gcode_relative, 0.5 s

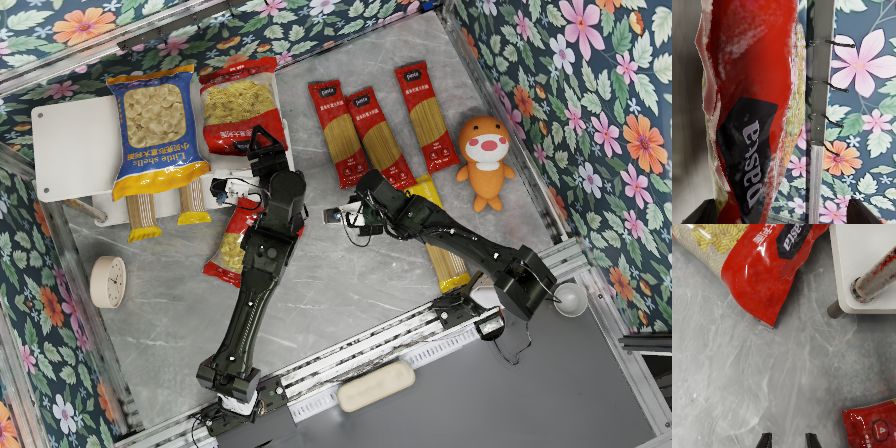R 303 -91 147, 35 52 -78, 93 -32 20, 17. L 448 23 411, 95 -10 -30, 29 -6 95, 70. Camera 51 44 1524, 17 -7 -98, -41 -91 0

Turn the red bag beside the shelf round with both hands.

T1 G91 G1 X0.0 Y0.0 Z0.0 A0.0 B0.0 C0.0 S15.9
T2 G91 G1 X-9.5 Y1.2 Z1.3 A0.0 B0.4 C0.0 S70.0
